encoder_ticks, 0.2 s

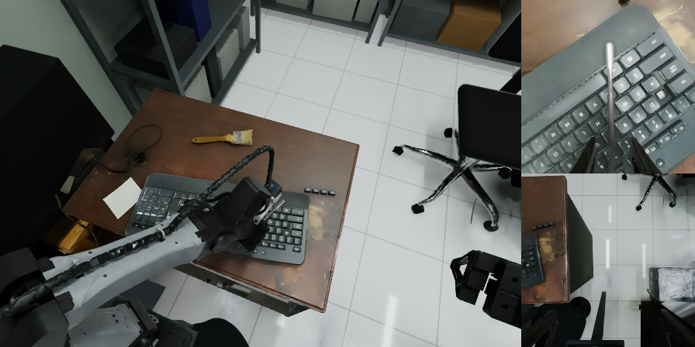R joints -14 76 98 -84 -7 -12, 273 -278 301, 47 0 -88, 0 -100 0, 93. L joints -25 85 46 -25 0 -3, 302 87 58, 41 -19 -89, -39 -92 2, 32. Camera 108 1 705, 44 17 -88, 36 -93 0
1891,2917,3158,1095,1974,1908,93,1758,3011,2576,1765,2043,2015,32

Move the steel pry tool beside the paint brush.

1891,2917,3158,1095,1974,1908,93,1759,3015,2572,1774,2045,2019,32
